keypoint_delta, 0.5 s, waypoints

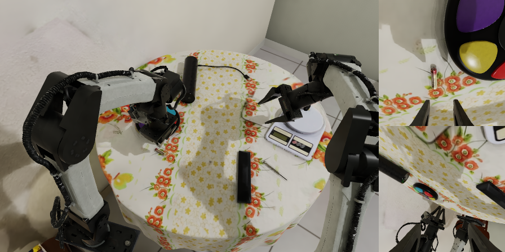R 234 574 508, -69 71 13, 28 43 -86, 60. L -86 651 456, 2 100 3, 57 -4 82, 31. Camera 712, 0 78 62, 100 0 0

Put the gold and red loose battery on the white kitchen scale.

R431468451489495490484484474 L499501498494502491499499498
